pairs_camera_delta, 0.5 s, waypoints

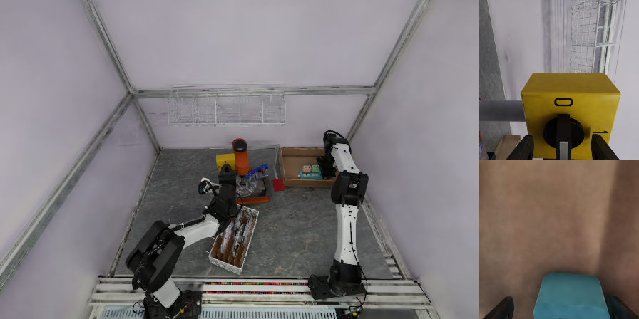R 455 73 1065, 11 59 80, 3 80 -59, 76. L -54 47 825, -9 -73 68, 0 -68 -73, 46. Camera 882, -2 -66 -75

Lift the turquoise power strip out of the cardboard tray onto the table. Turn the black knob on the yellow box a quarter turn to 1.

R: position x=+1 y=+4 z=-2 rotation rx=-1.4 ry=-0.3 rz=+0.3 grip=-1 | L: position x=-1 y=+0 z=+0 rotation rx=+0.0 ry=+0.0 rz=-0.1 grip=-1
